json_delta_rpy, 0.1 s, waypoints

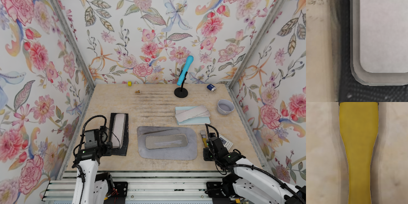R 194 -251 16, 52 -1 -85, -1 -100 0, 17. L 191 328 93, 50 1 -87, 2 -100 0, 39. Camera -124 67 863, 64 1 -77, 0 -100 -1

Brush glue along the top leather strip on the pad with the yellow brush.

{"right": {"position": {"x": 0.3, "y": -0.8, "z": 17.3}, "rotation": {"roll": 0.3, "pitch": 0.1, "yaw": 0.2}, "grip": 0.14}, "left": {"position": {"x": -0.9, "y": 0.5, "z": -0.8}, "rotation": {"roll": 0.1, "pitch": 0.0, "yaw": 0.0}}}
